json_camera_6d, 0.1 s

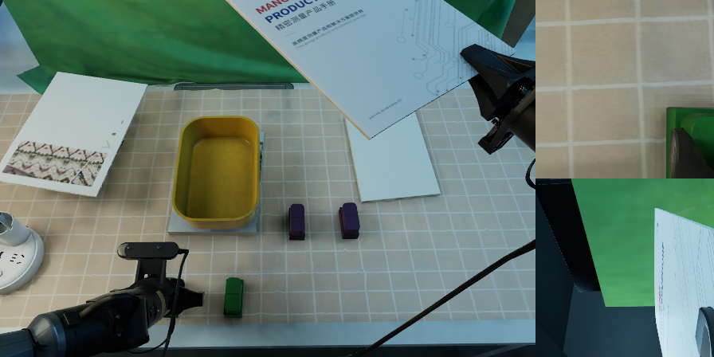R 223 -128 427, -52 -74 43, -4 52 85, 4. L -172 194 696, 1 11 99, 100 3 -1, 24. Camera 732, -1 -52 -86
{"right": {"position": [0.223, -0.128, 0.427], "rotation": [0.853, -0.426, 0.301, -0.040, 0.523, 0.852], "gripper": 0.004}, "left": {"position": [-0.172, 0.194, 0.696], "rotation": [0.027, -0.993, 0.114, 1.000, 0.026, -0.011], "gripper": 0.024}}

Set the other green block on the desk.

{"right": {"position": [0.223, -0.128, 0.427], "rotation": [0.853, -0.427, 0.300, -0.038, 0.523, 0.852], "gripper": 0.000}, "left": {"position": [-0.171, 0.194, 0.696], "rotation": [0.027, -0.993, 0.114, 1.000, 0.026, -0.011], "gripper": 0.016}}
